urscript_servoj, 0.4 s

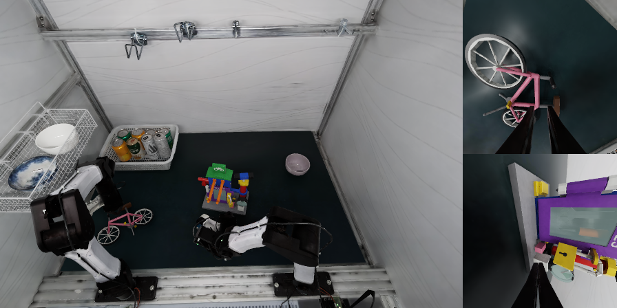R joints 70 103 45 -10 61 -21, 245 -53 49, 88 -12 -46, 44 -13 89, 0. L joints 14 99 70 -66 -9 -110, 265 404 70, -13 11 -98, 82 57 -4, 18. Camera -138 -58 879, 65 -1 -76, -2 -100 -1
servoj([1.2190, 1.8005, 0.7903, -0.1746, 1.0566, -0.3591]) # right
rq_move(255) # right
servoj([0.2517, 1.7277, 1.2280, -1.1603, -0.1547, -1.9208]) # left
rq_move(203) # left

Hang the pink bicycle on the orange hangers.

servoj([1.2017, 1.2906, 0.6019, -0.1465, 0.6562, -0.5939]) # right
servoj([0.2762, 1.7606, 1.1186, -1.0332, -0.1578, -1.8902]) # left
rq_move(204) # left
